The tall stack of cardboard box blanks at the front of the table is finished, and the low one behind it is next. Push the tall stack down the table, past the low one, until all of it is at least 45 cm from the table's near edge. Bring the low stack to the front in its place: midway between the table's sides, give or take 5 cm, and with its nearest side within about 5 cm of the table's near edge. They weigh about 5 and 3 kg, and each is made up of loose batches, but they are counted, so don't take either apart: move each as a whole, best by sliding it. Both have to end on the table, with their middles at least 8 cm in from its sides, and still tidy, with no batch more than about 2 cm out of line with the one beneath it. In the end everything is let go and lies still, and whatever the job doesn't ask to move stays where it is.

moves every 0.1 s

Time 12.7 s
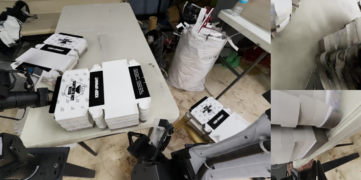C553 R495611286445545570547586481000 L422611325555565552582447479000

hold
hold
hold
hold
R497499503500499500500 L502501502500499500500
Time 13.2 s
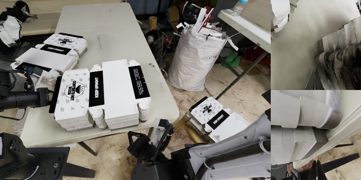C553 R495611286445545571547586481000 L423611325556565552582447478000

R494499507500497501500 L505501505500498500500
R495500512500498500500 L510501502
R501505513500498496500 L515502498496500499500
R505507509501499495500 L513501496496501498500
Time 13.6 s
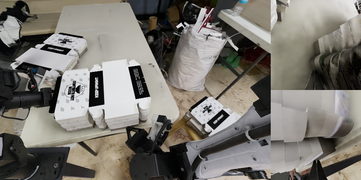C553 R493610290445544571544587480000 L426611325557564552581446478000

R506505507502500496500 L511499498498501497500
R509501511504503497500 L516495495500504494500
R512498515505505497500 L522491493500506491500
R513497516505506498500 L524489492500507489500
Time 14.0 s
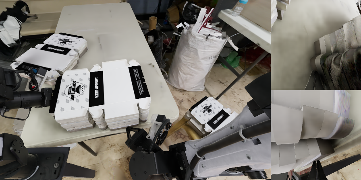C553 R493611290445545571546587481000 L426611325556565552582446479000

R514495518506508498500 L527487491500508488500
R517494520506510499500 L530486491500509486500
R519494523505512500500 L532484492500509484500
R522493526504514502500 L536484496499510483500
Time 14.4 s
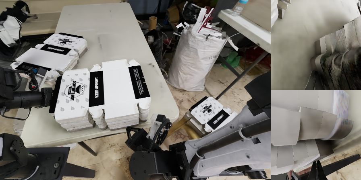C553 R493612290446546570547586480000 L426612325556565551582445481000

R524492529503516504500 L539483500498512483500
R525490531503517505500 L541483503498514483500
R525488531504517505500 L541481506499514483500
R523488527505515504500 L537481502500513484500
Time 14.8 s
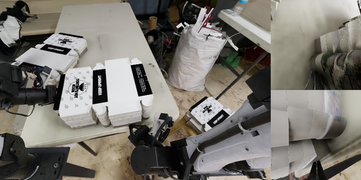C553 R496612294449547572543587474000 L429612328558566547580443481000

R520489523505512503500 L533481499501512484500
R513491514504508502500 L522485500502508489500
R509493508502504502500 L513489503502505494500
R506494504501502502500 L507493505502502498500
R504496500500500502500 L500496507502500501500
R504496501 L501496507
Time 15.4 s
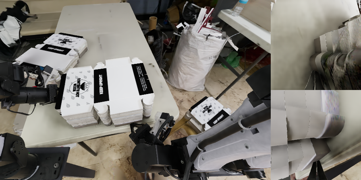C553 R497612295450547573542587473000 L429612328559566546580442481000

R504496501 L501496507
R504496501 L501496506
R504496501 L501496505
R504496501 L501496505
R504496501 L501496506
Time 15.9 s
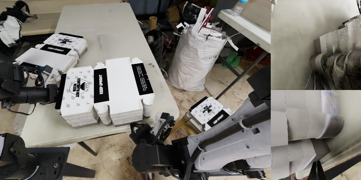C553 R497612294449547573542587473000 L429612328559566546580443481000

R503497501 L501496505
R502498501 L501496505
R501498501 L501496505
R501499501 L501496504
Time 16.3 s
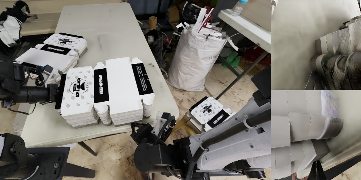C553 R497611294449546573541587473000 L429612329558567546580443482000

L501496504
L502496503
L502497501
L502498500
L502498501
L502498501
L502498500
L502498500
L502498501
L502498501
L502498500
L502498500
L502498500
R502499503501500500500 L505497499501502497500
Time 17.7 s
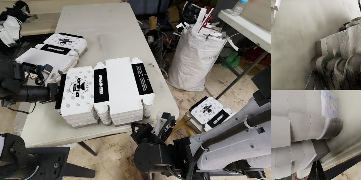C553 R498611294449546572540587473000 L429612329557567547581444482000

R503499505502500499500 L508497497501503495500
R505498509504503499500 L514493495501506492500
R508496513505506498500 L521489493501508489500
R510496514506507498500 L523487492501508487500
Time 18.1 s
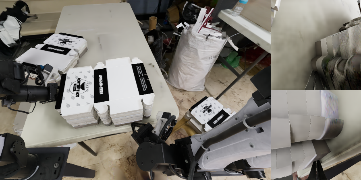C553 R498611294448546572540588473000 L429612329558567547580444481000

R511495516506508497500 L526485491501509486500
R515496519506510496500 L529483493501509485500
R517496521506511495500 L532482495501509484500
R518494523505512496500 L535483499501509485500
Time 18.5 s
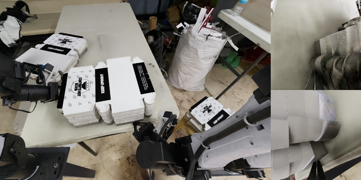C553 R500612296452547574543586473000 L431611330559566547579442481000

R517492524504512497500 L536483503501509487500
R517490525502512498500 L538484506500509488500
R515489525501512500500 L538484508499508489500
R512488524500511502500 L538485508499507489500
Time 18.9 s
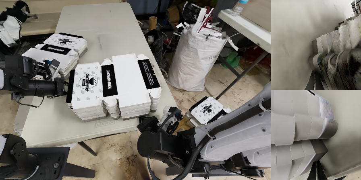C553 R506612302461550577546583469000 L436609335561564546578441479000

R509487523500510503500 L536486508499507490500
R506487522500510504500 L535488508498507491500
R505486521500509505500 L534491508497506492500
R503486521500509505500 L534491508497506492500
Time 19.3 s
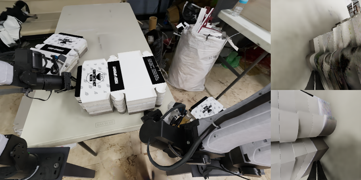C553 R511611308469553579544582463000 L442608341563563546576439478000

R502485522500509506500 L534491509497506493500
R501485522500509506500 L534490509497506493500
R500483523501509507500 L534490510498506493500
R498482523501509507500 L534489510499507493500
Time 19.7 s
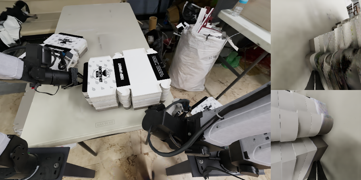C553 R516611313476555580542580457000 L447608346564563544576437481000

R497481524502509508500 L534489511499507493500
R496480525502509508500 L534488511499507493500
R495479526503509509500 L534488511500506493500
R494478527503509509500 L534488511500506492500
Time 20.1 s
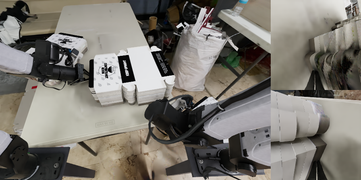C553 R520611318483556581537580452000 L452608351565563543574436482000

R493477527503508509500 L534487511500507492500
R492477528504508510500 L535487512499507492500
R491476529505508510500 L535487512499507492500
R491476529505508510500 L535487512500507492500
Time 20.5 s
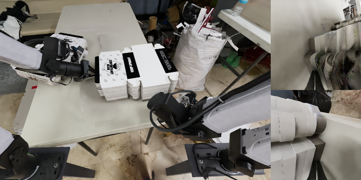C553 R525611324490557582532580448000 L457608356567562541572433484000

R490476530505508510500 L535487511500507493500
R488477529505507510500 L533487509500507493500
R487477528506507509500 L531487508501507494500
R482479522505504509500 L526488503501507494500
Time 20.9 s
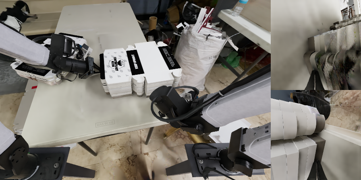C553 R528610328496556582526580446000 L461607360569561540570430484000

R479479518505502509500 L523488500502507495500
R481487511502499506500 L510496500500502500500
R483494505499498503500 L498505501497498504500
R485499501497497501500 L488511502496494507500
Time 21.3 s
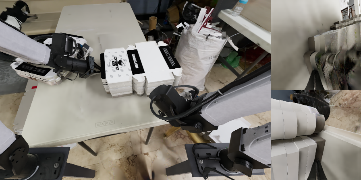C553 R529610329497557582527580446000 L461607361569561539570430485000

R488504497496496500500 L479518502495491510500
R488504497496496501500 L480518502496491509500
R488503498496496501500 L480517502496491509500
R487503498497496501500 L480517503497491509500
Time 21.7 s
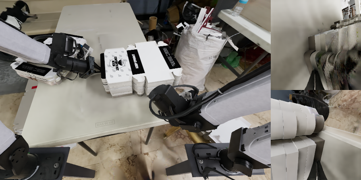C553 R529610328498558582528579445000 L461608360569562538570430486000

R487502498497496502500 L480517503497491509500
R487503498497496502500 L480517503497491509500
R487503498497496502500 L480517503497491509500
R488503498497496502500 L481517503497491509500
R490503498498497501500 L483515502497492508500
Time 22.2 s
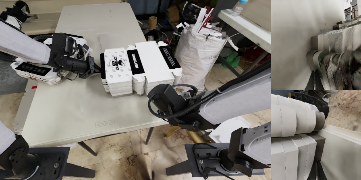C553 R528611329496559581528578444000 L460609361567564539572432489000

R493502499 L486513501498494507500
R495500499 L489511500498495506500
R497500499 L492509499499497504500
R498499499 L494507498499498502500
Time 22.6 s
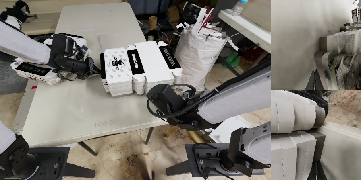C553 R526611328495560580528578444000 L457611361561567541576435493000

L497504499
hold
hold
L501498500
L501498500
L501498500
L501498500
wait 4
L498494491505504503500
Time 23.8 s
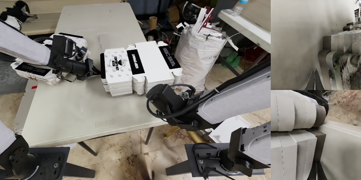C553 R526611328495560580528578444000 L457612360561568541577436493000

L495489481509508506500
L493481466518514513500
L491473458526519519500
L494471457531522523500
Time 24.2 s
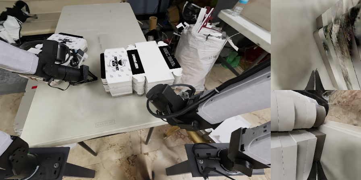C553 R526611328495560580528578444000 L454608348559568543581447475000

L497473459533523525500
L503481458531524528500
L505486459530523529500
L508489464530523530500
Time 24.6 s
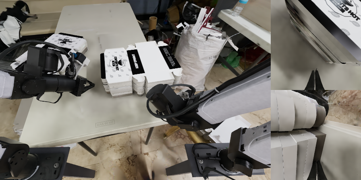C553 R526611328495560580528578444000 L457601332555567550579479442000

L508492467530522530500
L509496471529520531500
L509498474528519532500
L510501481528517533500
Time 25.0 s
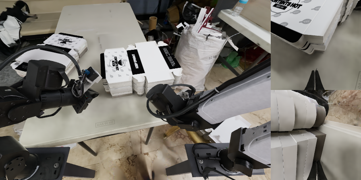C553 R526611328495560580528578444000 L464599319551567554559518421000

L510503486528516533500
L510506492529515533500
L511507497529515533500
L511512503528515534500
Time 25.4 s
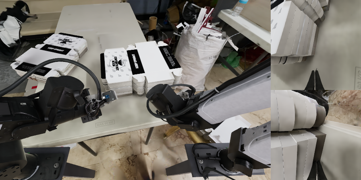C553 R526611328495560580528578444000 L472602314545565561530553421000

L511514508528515535500
L512517515527515536500
L514517521526515536500
L513510523522512529500
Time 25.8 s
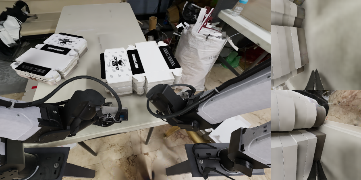C553 R526611328495560580528578444000 L476612317534564569494574433000

L515501523519510522500
L512495517514507514500
L510494513510504509500
L507494508507502505500
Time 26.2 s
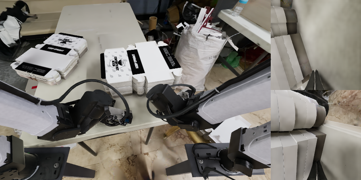C553 R526611328495560580528578444000 L478613321531561573478579443000

L507494506505501503500
L506494505503500502500
L506494504
L507493505
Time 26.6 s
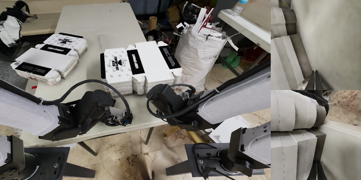C553 R526611328495560580528578444000 L479613321530560574475580445000

L507493504
L506494504
L503496502
L501498501
